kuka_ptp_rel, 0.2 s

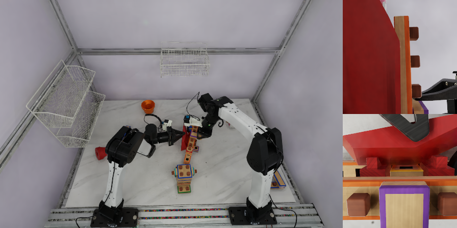R joints 25 113 102 -72 -14 -46, 347 -97 143, -1 26 -96, 95 -30 -9, 31. L joints -24 126 53 70 54 -91, 379 -15 111, 21 -98 -4, 7 -2 100, 3. Camera -127 62 878, 65 -1 -76, -2 -100 0

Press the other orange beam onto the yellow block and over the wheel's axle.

R: PTP_REL {A1 0.02, A2 0.09, A3 0.23, A4 -0.18, A5 0.00, A6 0.03}
R: GRIP(0.0)
L: GRIP(0.0)
